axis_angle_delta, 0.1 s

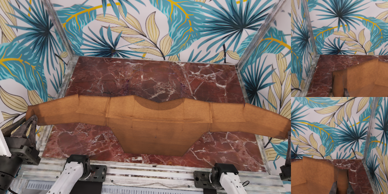R 27 -305 522, 100 0 -5, 0 -100 2, 11. L 30 301 515, 99 -2 -16, -2 -100 1, 11. Camera -126 31 884, 54 1 -84, 5 -100 2

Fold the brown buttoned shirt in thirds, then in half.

right position: -2.1 -0.1 1.2; rotation: 0.22 -0.98 -0.01 4.3; gripper: 0.0
left position: -2.2 0.3 2.0; rotation: 0.07 -0.99 0.12 6.7; gripper: 0.0
